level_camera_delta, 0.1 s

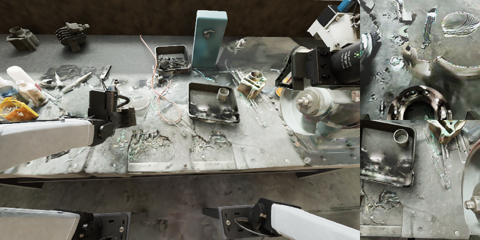R 281 235 242, -3 89 46, 100 1 4, 92. L -217 509 313, -9 76 65, 99 0 13, 83. Camera 538, 3 86 50, 100 -3 0

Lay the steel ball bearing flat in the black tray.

R500500500 L499514504498500500501
